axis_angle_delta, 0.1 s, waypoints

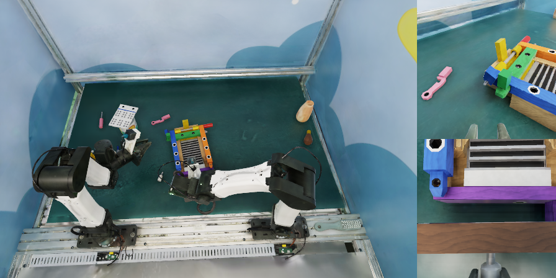R 154 -8 60, 47 14 -87, 20 -98 -5, 15. L 338 181 94, 68 -69 -24, -71 -71 0, 16. Camera -196 -40 946, 54 -3 -84, -5 -100 0

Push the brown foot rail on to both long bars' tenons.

right position: 0.3 -1.3 -0.4; rotation: -0.91 -0.41 0.01 2.6; gripper: 0.0
left position: 0.0 0.0 0.0; rotation: -0.15 0.24 -0.96 0.4; gripper: 1.5
